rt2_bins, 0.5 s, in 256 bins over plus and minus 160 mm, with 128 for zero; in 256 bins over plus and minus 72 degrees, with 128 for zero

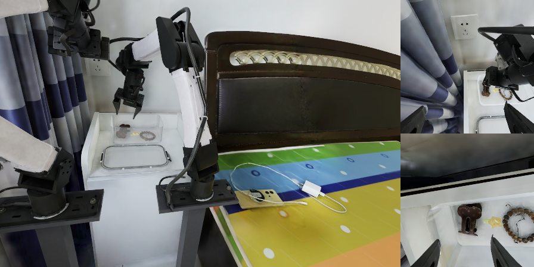R 400 26 95, 22 18 -96, -12 -97 -21, 58. L 274 129 324, 84 2 -54, 1 -100 -1, 92. Camera -413 -2 431, 84 -31 -44, -28 -95 14

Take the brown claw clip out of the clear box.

0 128 136 89 129 128 131 124 128 128 128 128 128 128 0
